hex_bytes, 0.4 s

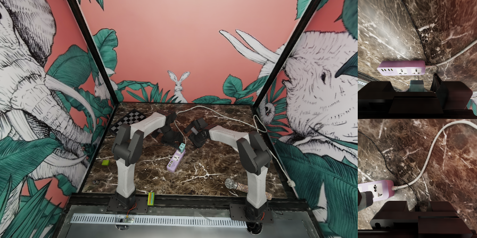R 125 834 480, -34 90 28, 62 0 78, 11. L 20 756 432, 34 93 -16, 48 -2 88, 38. Camera 852, 1 76 65, 100 -1 0

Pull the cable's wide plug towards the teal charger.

8028067F9800800800FFF7FF8017FE800800800FFF
